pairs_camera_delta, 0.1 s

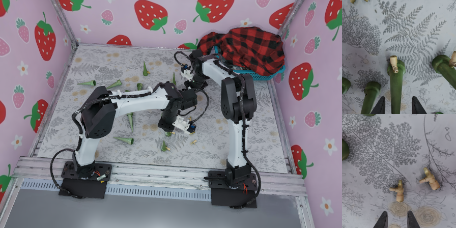R 103 -108 1021, -18 40 90, 85 -39 35, 21. L -12 59 884, -7 49 87, -36 80 -48, 30. Camera 876, 2 -49 -87

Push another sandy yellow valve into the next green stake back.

R: position x=-1 y=-2 z=-3 rotation rx=+0.4 ry=-0.2 rz=+0.1 grip=+1 | L: position x=-2 y=-27 z=-39 rotation rx=+0.9 ry=-0.2 rz=-6.3 grip=-1
